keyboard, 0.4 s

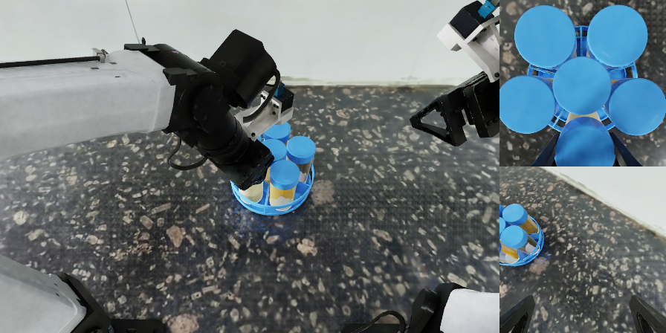R 269 351 358, -38 75 54, 83 1 56, 94. L -6 451 325, 28 93 25, 67 0 -74, 48. Camera 547, -1 81 59, 100 1 0

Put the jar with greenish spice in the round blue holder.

L> x44
